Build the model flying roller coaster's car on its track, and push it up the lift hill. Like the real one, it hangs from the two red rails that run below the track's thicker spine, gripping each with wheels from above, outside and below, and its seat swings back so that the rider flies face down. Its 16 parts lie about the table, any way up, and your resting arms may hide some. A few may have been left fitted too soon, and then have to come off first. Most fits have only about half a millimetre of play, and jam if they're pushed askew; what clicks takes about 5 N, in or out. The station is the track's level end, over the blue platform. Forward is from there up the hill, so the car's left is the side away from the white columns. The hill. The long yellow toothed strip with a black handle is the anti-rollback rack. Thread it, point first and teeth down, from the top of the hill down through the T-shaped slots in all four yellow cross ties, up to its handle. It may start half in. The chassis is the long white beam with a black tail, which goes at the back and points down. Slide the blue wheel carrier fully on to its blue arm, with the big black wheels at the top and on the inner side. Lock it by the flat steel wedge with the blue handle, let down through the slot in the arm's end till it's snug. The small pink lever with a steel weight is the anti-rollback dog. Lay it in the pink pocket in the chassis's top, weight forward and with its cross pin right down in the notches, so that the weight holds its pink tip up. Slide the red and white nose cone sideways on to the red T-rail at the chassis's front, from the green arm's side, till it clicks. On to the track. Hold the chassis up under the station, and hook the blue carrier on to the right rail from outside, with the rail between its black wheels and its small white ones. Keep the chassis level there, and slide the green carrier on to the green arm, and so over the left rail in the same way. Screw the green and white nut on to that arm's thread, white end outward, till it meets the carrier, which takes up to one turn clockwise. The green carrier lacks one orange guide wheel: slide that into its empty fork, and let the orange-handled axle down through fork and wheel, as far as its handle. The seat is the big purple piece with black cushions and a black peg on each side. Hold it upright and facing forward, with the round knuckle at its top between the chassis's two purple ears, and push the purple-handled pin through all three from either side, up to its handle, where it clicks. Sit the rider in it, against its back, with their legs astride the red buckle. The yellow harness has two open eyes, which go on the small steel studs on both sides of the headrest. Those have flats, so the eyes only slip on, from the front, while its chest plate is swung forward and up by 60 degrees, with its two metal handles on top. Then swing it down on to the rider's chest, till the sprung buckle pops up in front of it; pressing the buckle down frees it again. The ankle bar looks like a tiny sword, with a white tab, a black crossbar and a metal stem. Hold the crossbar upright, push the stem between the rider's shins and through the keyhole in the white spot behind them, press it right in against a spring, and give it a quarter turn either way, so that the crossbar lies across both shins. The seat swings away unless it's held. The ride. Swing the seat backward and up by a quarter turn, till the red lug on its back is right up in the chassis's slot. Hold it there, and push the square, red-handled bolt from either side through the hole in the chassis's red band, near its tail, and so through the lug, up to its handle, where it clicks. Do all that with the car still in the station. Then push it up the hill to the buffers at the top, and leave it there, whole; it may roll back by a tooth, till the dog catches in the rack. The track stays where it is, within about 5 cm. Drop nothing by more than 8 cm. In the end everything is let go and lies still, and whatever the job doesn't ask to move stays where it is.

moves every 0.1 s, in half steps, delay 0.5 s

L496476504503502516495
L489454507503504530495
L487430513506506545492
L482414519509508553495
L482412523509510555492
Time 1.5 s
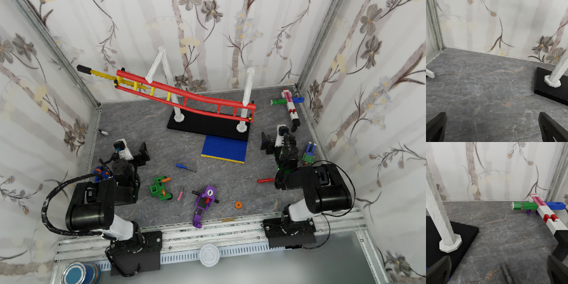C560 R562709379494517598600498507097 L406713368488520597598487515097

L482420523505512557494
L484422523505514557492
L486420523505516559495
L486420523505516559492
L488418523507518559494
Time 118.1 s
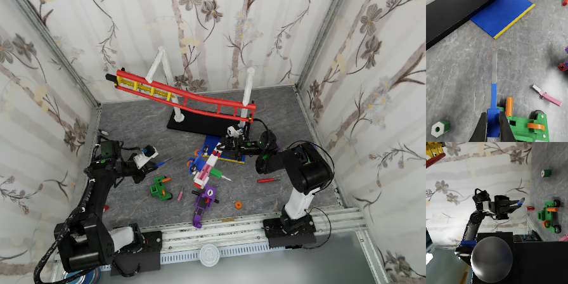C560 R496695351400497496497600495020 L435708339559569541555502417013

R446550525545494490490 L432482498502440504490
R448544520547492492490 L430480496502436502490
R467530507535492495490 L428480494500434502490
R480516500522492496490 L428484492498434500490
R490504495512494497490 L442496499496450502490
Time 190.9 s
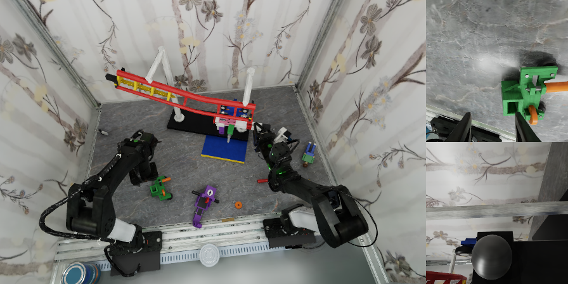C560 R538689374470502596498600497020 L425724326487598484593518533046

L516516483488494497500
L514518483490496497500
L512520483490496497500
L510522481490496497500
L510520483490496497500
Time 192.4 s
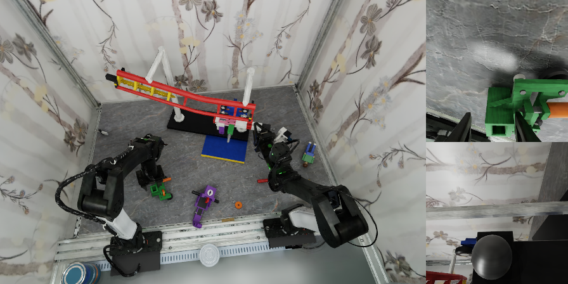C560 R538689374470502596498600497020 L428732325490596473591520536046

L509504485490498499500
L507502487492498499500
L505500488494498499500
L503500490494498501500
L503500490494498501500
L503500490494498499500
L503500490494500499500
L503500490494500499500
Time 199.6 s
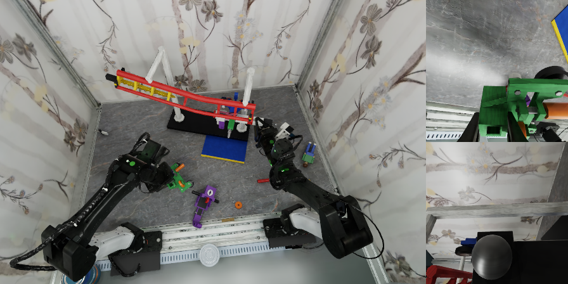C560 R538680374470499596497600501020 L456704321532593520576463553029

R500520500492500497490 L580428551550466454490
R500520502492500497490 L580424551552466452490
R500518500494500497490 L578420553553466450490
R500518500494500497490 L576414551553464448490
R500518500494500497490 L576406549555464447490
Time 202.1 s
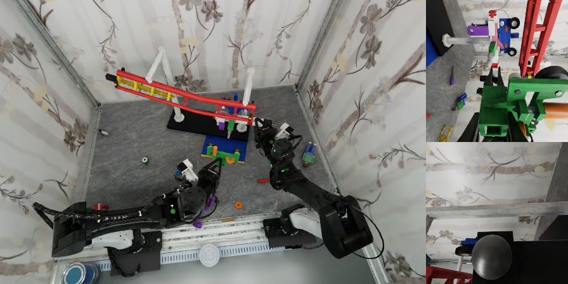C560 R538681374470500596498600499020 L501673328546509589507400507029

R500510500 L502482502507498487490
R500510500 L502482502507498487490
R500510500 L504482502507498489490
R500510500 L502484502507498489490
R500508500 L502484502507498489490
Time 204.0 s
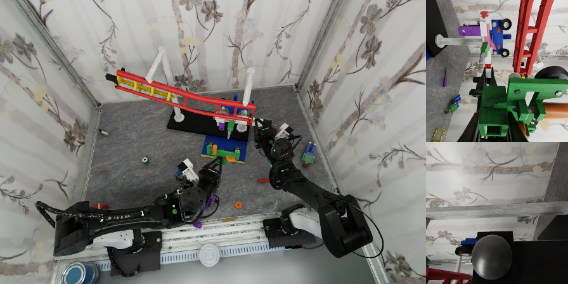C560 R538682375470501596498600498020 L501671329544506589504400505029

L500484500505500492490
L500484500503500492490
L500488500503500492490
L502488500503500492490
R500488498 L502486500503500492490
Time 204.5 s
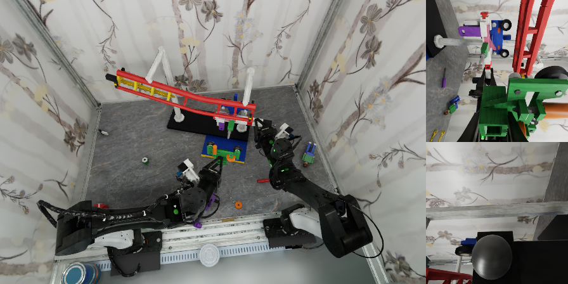C560 R538682375470501596498600498020 L501672329544505590503400504029

R498472498 L502486500503500492490
R498456496502498500490 L500486500503500492490
R498434496508500501490 L500486498503500492490
R498414498512500503490 L500486498503500492490
R498410498512500503490 L502486498503500492490
R499420494510500503490 L502486498503502492490
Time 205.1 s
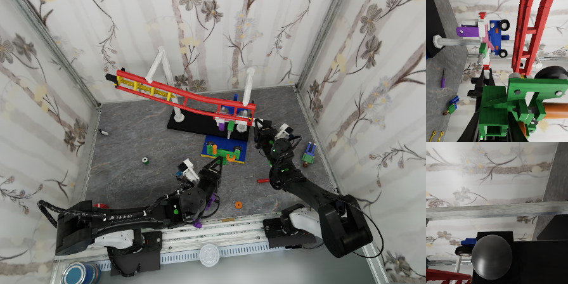C560 R538683374470504595499600495020 L501671329544504590503400504029

R499432492508500501490 L502486498503502492490
R499448486506500501490 L502486500503502492490
R499458484506502501490 L502486500503502492490
R501462488506502501490 L502486498503502492490
R503462492508504501490 L502486498503502492490
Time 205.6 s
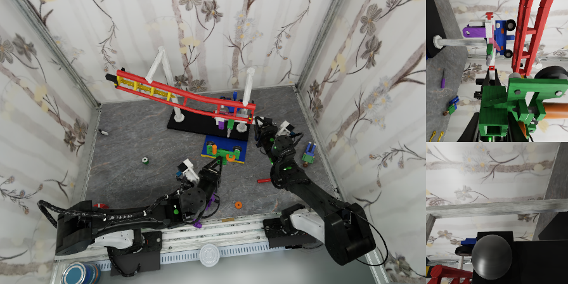C560 R537677374470503595498600496020 L501671329543504590502400504029

R506464499508504501490 L502486498503502492490
R506462499510504501490 L502486500503502492490
R506460499510502503490 L502486500503502492490
R506460499510502503490 L502488500503502494490
R506460499510502503490 L502490498
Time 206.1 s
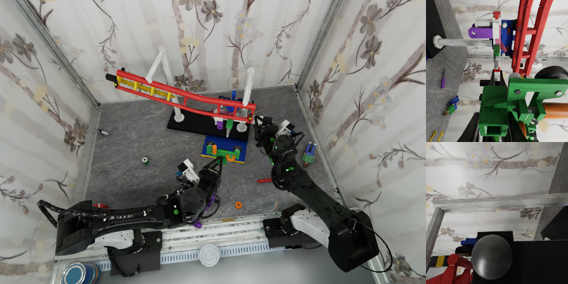C560 R536674371468504595499600495020 L501671329543504590502400504029

R506460499510502503490 L502490498
R506460499510502503490 L502490498
R504460498510502503490 L502490500
R504466500508502501490 L502490500
R502480500 L502490498
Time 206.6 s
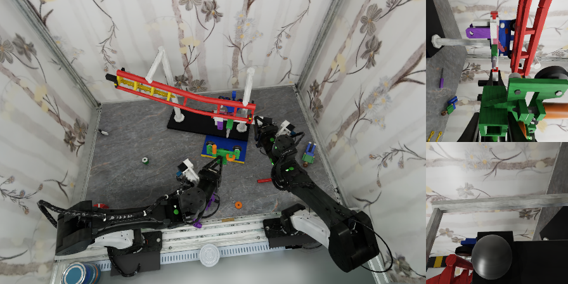C560 R536674371469505595499600495020 L501671329544504590501400503029

R504494502 L502490500
L502490500
L502490498
L502490500
L502490498
L502490500
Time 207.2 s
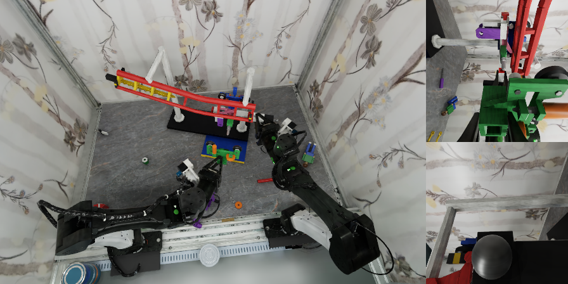C560 R536669371469500595497600499020 L501671329544504590502400503029

L502490500
L502490498
L502490498
L502490500
L502490500
L502490498
L502490500
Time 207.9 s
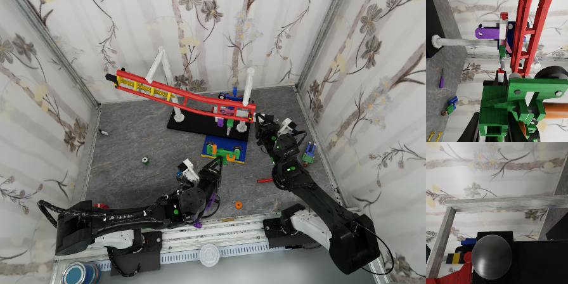C560 R536669371469501595498600499020 L501671329544504590502400503029

L502490500
R500500496 L502490500
R501500494 L502490498
R499500490 L502490498
R499498486 L500492500
R498498482 L502492500
R496502482 L500492500
R496506482 L500494500
R496510482 L500492500
R495510484 L500494500
R495508488 L500494500
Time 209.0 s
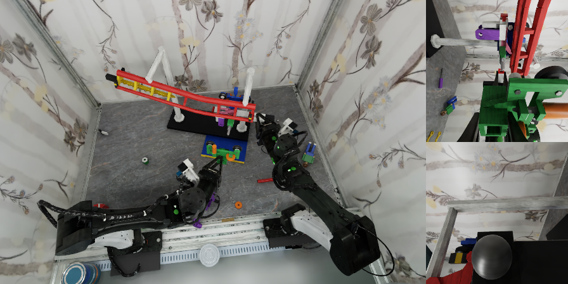C560 R537668370470500595498600499020 L501671329544503590501400503029

R493508489 L500494500
R493508489 L500494500
R493508489 L500494500
R493508489 L500494500
R493506489 L500494500
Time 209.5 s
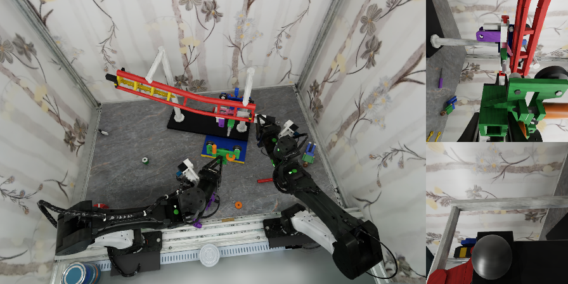C560 R537668369472501596498600498020 L501671329544503590501400503029

R493506489 L500496500
R493506489
R493506491
R493506491
R493506491
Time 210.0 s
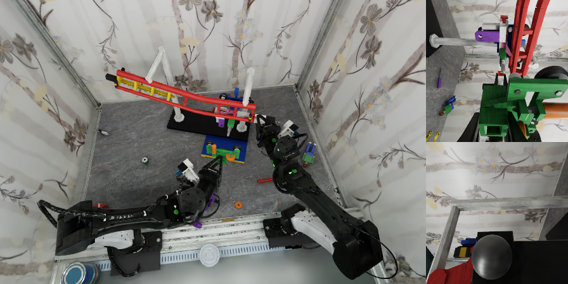C560 R537668368472501596499600498020 L501670329544502590500400502029

R493506491
R493506491
R493506491
R493506491
R495506493
R498504500
R500504502
R500504502
R498504502
R500504502
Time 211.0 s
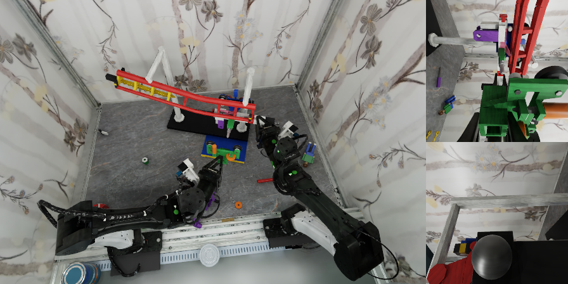C560 R536668367471501596498600499020 L501670329544502590500400502029

R500504502
R500504502
R500504502
R500504502
R498504502
R498504502
R496504500
R498504502
R498504502 L503498510
R498504502 L506496523502500500490
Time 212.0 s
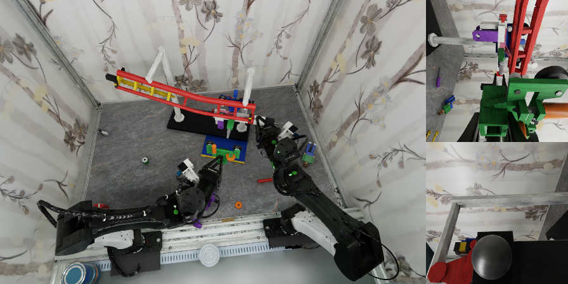C560 R536668367471500596498600499020 L501670329544502590500400502029

R496504500 L508494529504502502490
R496504500 L509492531
R498504502 L516492525
R498504502 L517492518
R498504502 L517486518
R496504502 L516480520504502498490
R498504502 L516478523
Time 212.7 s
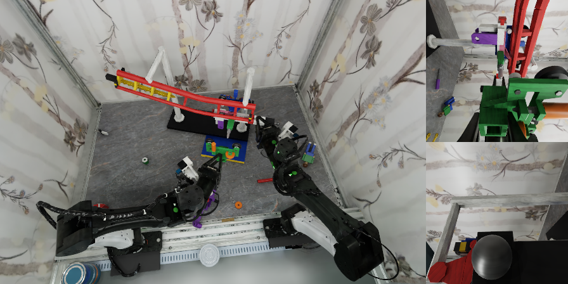C560 R536668367471500596498600499020 L501670331544502590500400502029

R498504502 L516480523
R498504502 L514482519
R496504500 L513482513
R496504502 L511482509
R496504502 L511482509
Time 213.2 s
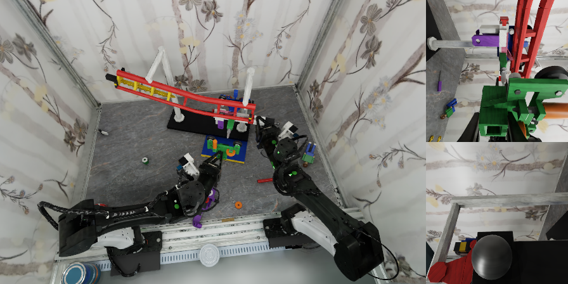C560 R536668367471500596498600499020 L502671334545502589503400501029

L509482509
R498504502 L509482509
R498504502 L509482509
R498504502 L509482509
R496504500 L509482509
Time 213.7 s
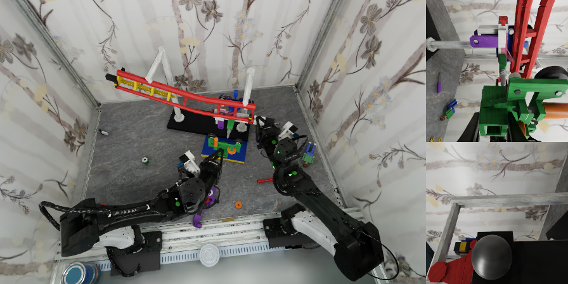C560 R536668367471500596498600499020 L502671336546502589504400501029

R496504500 L507486507
R496504500 L504492504
R498502502
R498504502
R496504502
R496504500
R496504500
R498504502
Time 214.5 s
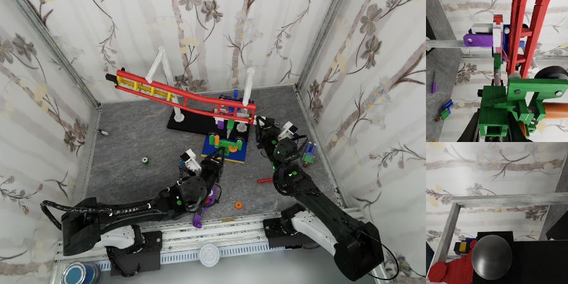C560 R536668367471500596498600500020 L503668336546501589501400500029

R498504502
R498504500
R496502500
R496504500
R498502500
R498502502
R498504502
R496504500
R498504500 L502500504
R498504500 L503498508
L505498514500500498490
R496504500 L505498516
R496504500 L505498516
R496504500 L505498514
R498502502 L505498510
L505498512
L507500513
R498504500 L505500512
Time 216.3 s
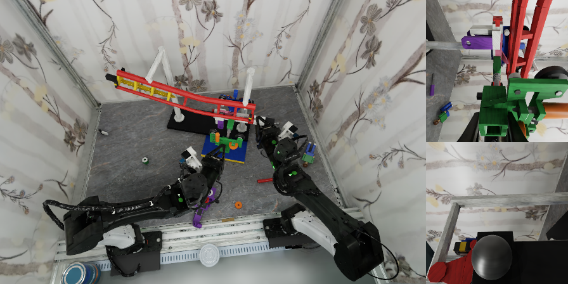C560 R536668367471500596498600500020 L504668339545501589501400500029

R498504500 L505500512
R498502500 L505500512
R496502500 L505500512
R496504500 L505500507
R498502500
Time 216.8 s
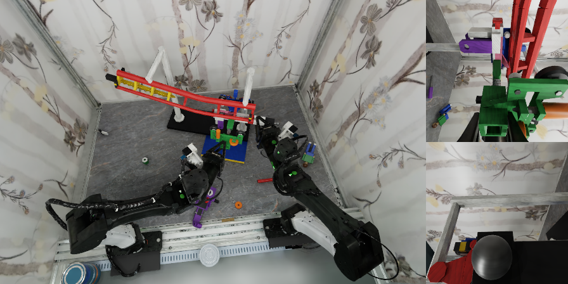C560 R536668367471500596498600500020 L504668342545501589501400500029

R500502502
hold
R496502500
R496502500
R498502500
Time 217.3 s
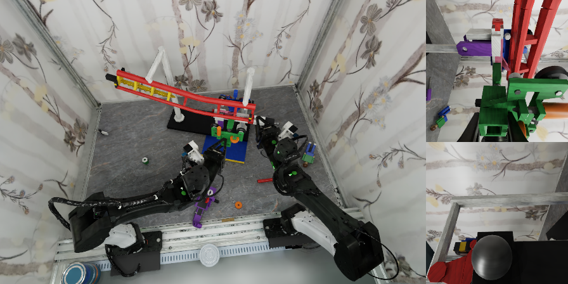C560 R536668367471500596498600500020 L505668345545500589501400500029

hold
hold
R498502500
R498502500
R496502500
R496502500
R498502500
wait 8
L500498500
hold
L502496502
L502496502
L503496506
L503500510
L503504514
L500504518
L500504520
L500502520
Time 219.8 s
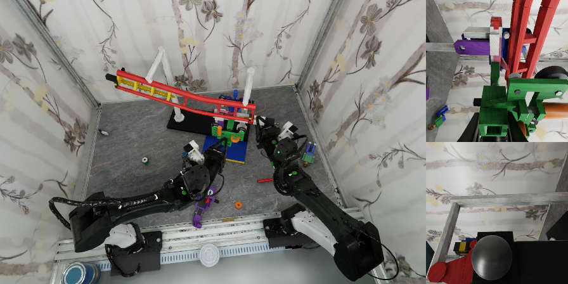C560 R536668367470500596498600499020 L506667345546500589500400500029

L502502520
L502502520
L501500514
L501500516
L503500516
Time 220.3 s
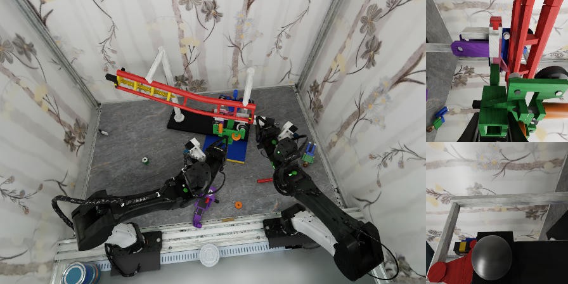C560 R536668367470500596498600499020 L507667348546500589500400500029

L503502514
L505502514
L505502514
L505500512
L505502514
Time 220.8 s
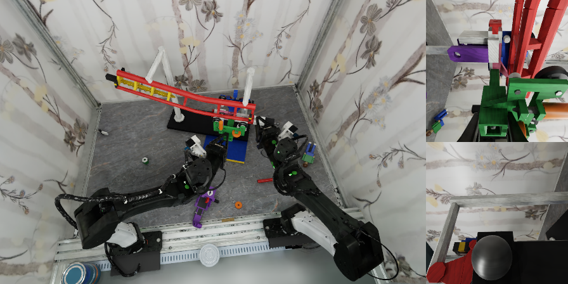C560 R536669367470500596498600499020 L507668351545500589500400500029

L505502514
L505502512
L503502508
L502502504
hold
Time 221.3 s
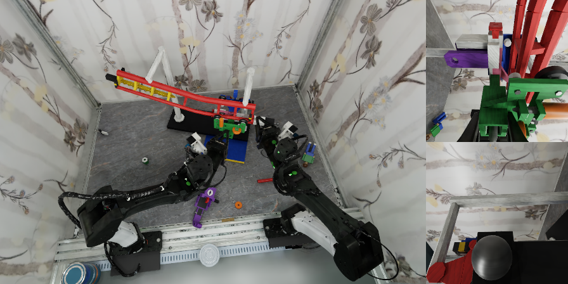C560 R536669367470500595498600499020 L507668353545500590500400500029

hold
hold
hold
hold
hold
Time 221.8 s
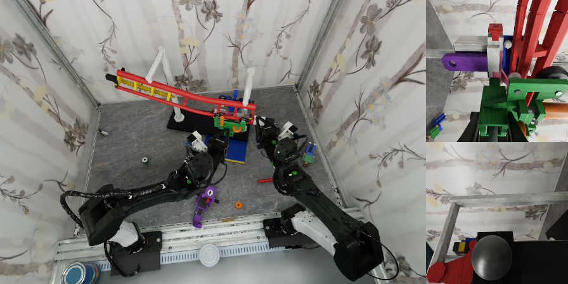C560 R536669367470500595498600499020 L508668355545500589500400500029

hold
L504502504
L503502508
L505502512500500500490
L505502512
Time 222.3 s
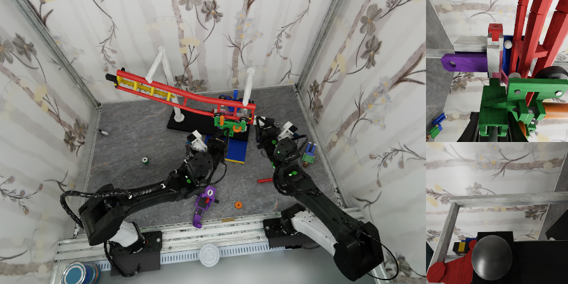C560 R536669367470500595498600499020 L508668355545500589500400500029

L505502512
L505502512
L505502512
L505502512
L505502512
L505502512
L503502508
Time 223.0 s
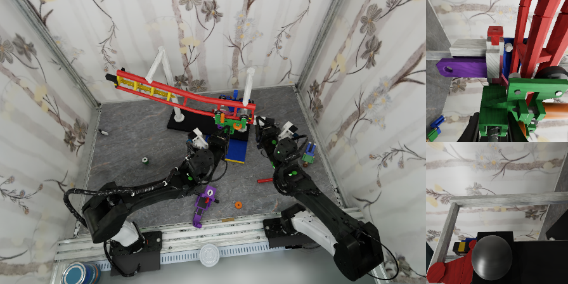C560 R536669367470500596498600499020 L508668358545500589500400500029

L500500500
hold
hold
hold
L500500500500500500516
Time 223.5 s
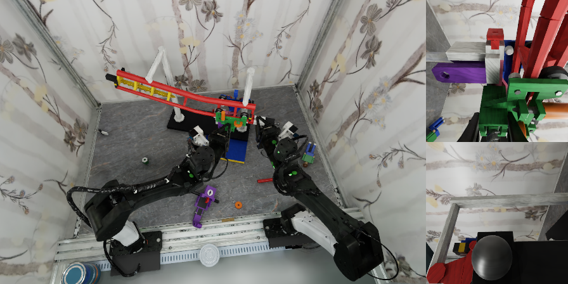C560 R537669367471500596498600499020 L509668360545500589500400500029

L500500500500500500516
L500500500500500500512
L496506502
L494508501
L494508501
L483510482
L473510464
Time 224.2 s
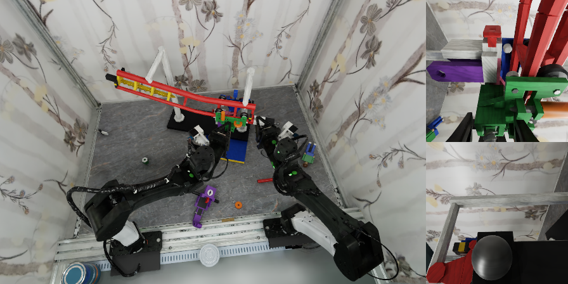C560 R536669367470500596498600499020 L510667360546499589499400500043

L463510445
L454508432
L443516443492494505500
L429534460483492511500
L415560484470490517500
L412584496462492525500
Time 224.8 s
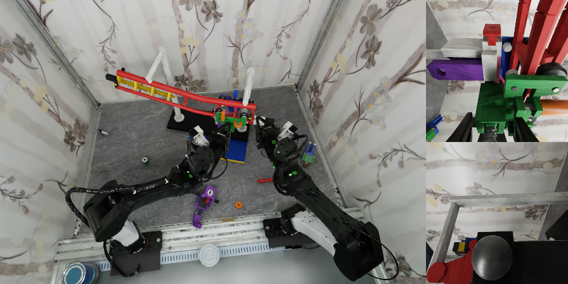C560 R536669367470500595498600499020 L509667358547499588499400500043

L421590505462492527500
L421604505457496530500
L424610499455500532500
L426602498457500530500
L424602493455500528500
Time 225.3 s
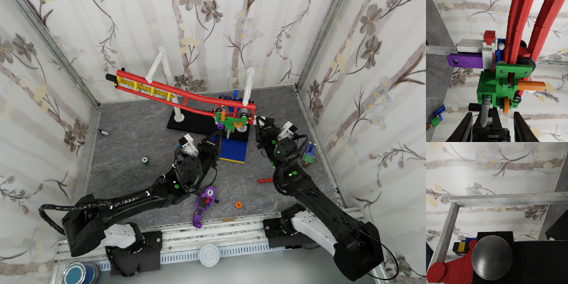C560 R536669367470500595498600499020 L498665350547504588498400506043

L422602491453502528500
L429592490458500526500
L425584489458500526500
L427576488458502524500
L431564490464502521500
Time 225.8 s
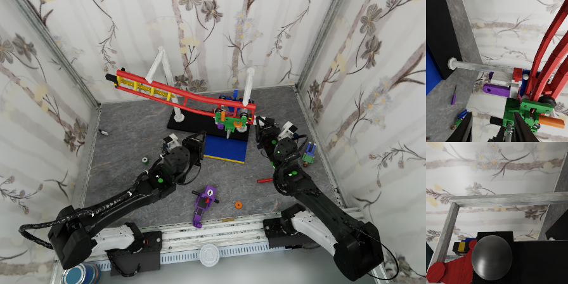C560 R536669367470500595498600499020 L486674354543525587508403524043

L429564490464502523500
L427570486462504525500
L433564488464504525500
L431572488460506527500
L429578484457506528500
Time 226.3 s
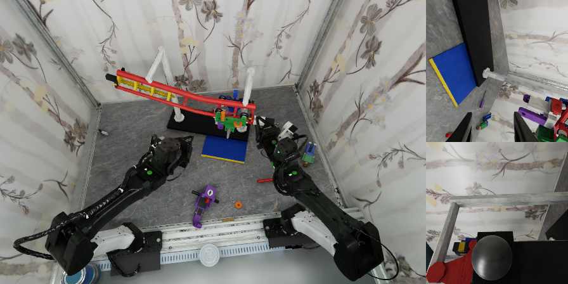C560 R536669367470500595498600499020 L472687356538549578518413546043

L431574482460506527500
L428574480458506526500
L426574479456506526500
L431568480460506525500
L428570476458506524500
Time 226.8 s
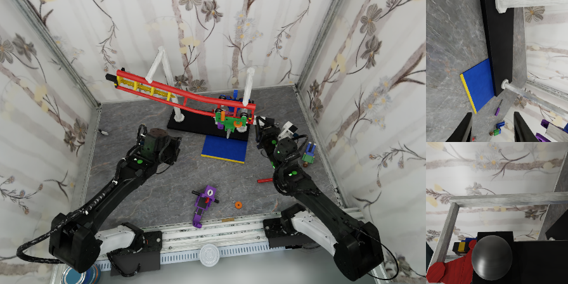C560 R536669367470500595498600499020 L458696359532568566525427563043

L424572473456506524500
L430564474460506523500
L426566473458506524500
L424566469454506524500
L430560470456506522500
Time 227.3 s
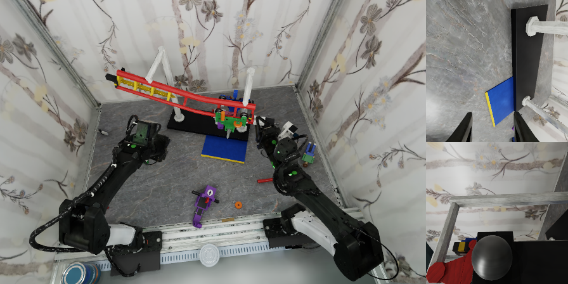C560 R536669367470500595498600499020 L445705361525583551532444576043

L427562467454504524500
L429560462454506524500
L429556462456504524500
L444544457464504521500
L452538454466504519500
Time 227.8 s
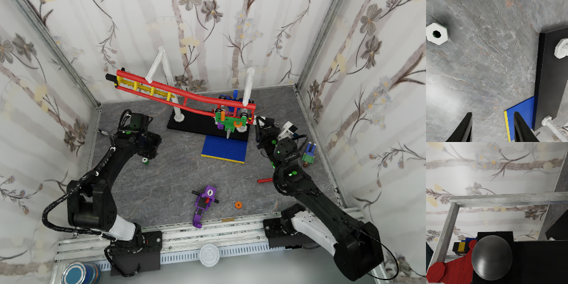C560 R536669367470500595498600499020 L432714365517593534535463586043

L456532456468504519500
L455532462468504519500
L455534460468502517500
L460530456468502517500
L464526457471502515500
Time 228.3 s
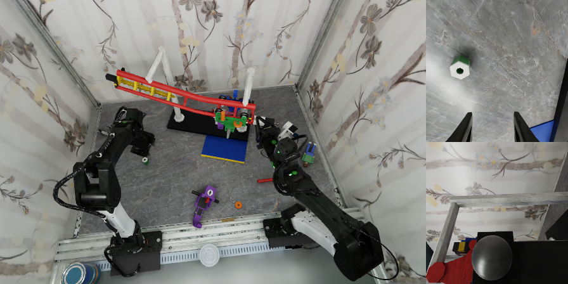C560 R536669367470500595498600499020 L423722365511598519538479590043

L466524457473502516500
L468524455473502516500
L466524455473502516500
L472520455475502514500
L476516456477502512500
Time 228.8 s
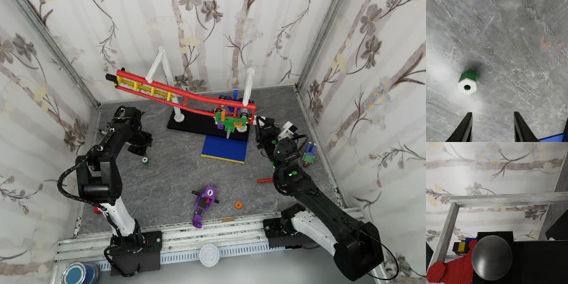C560 R536669367470500595498600499020 L418725367507599512539486591043

L480514454479502512500
L482512456479502510500
L484514456479502510500
L484514456479502510500
L484514456479502510500
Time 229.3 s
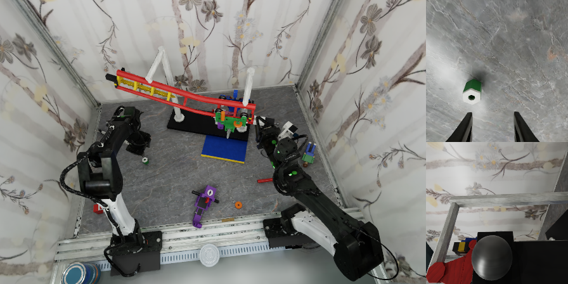C560 R536669367470500595498600499020 L416727367505600509540490591043

L484514456479502510500
L484514456479502510500
L484514456479502510500
L484514456479502510500
L485512461481502508500
L489508467485502507500
L494506477492500503500
L497504484494500501500
L497504486
L499504486
